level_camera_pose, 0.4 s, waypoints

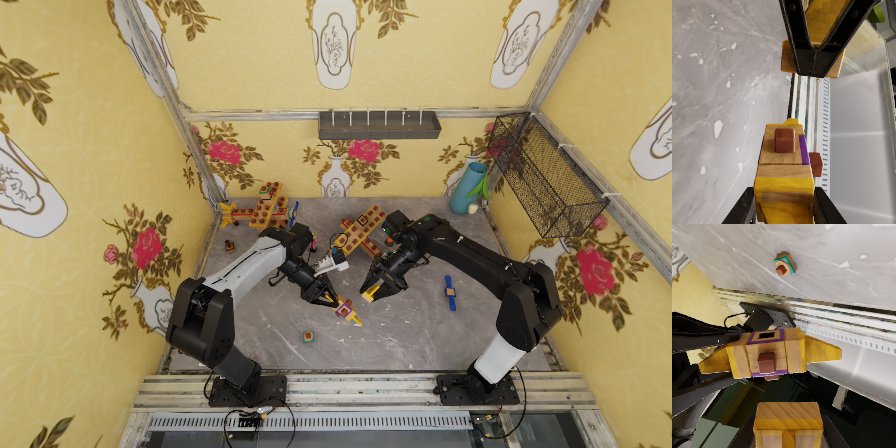R 75 672 331, -68 61 -41, 74 54 -41, 30. L -17 695 324, 71 61 -35, 9 -58 -81, 31. Camera 882, -1 76 65, 100 2 0
R519668333432561459574554459030 L496674331571561465509442419031

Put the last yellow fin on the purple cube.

R519669333433562459574554460000 L501672331574555460500441419000
